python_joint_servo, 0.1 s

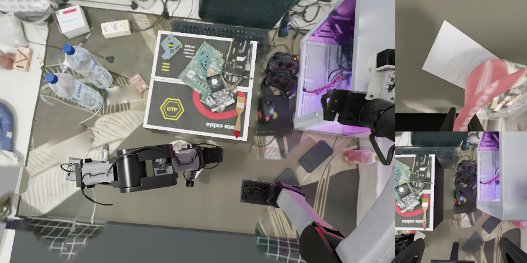R joints -14 76 99 -85 -6 -12, 271 -354 529, 47 1 -88, 1 -100 -1, 92. L joints -75 135 65 -20 1 104, 94 -19 67, 0 1 -100, -1 100 1, 15. Camera 105 -25 1028, 10 0 -99, 13 -99 1
right.servo_j([-0.239, 1.328, 1.736, -1.489, -0.111, -0.218])
right.gripper.move(0.092)
left.servo_j([-1.308, 2.355, 1.138, -0.351, 0.012, 1.820])
left.gripper.move(0.015)

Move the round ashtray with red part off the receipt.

left.servo_j([-1.317, 2.296, 1.131, -0.409, 0.014, 1.817])
left.gripper.move(0.000)
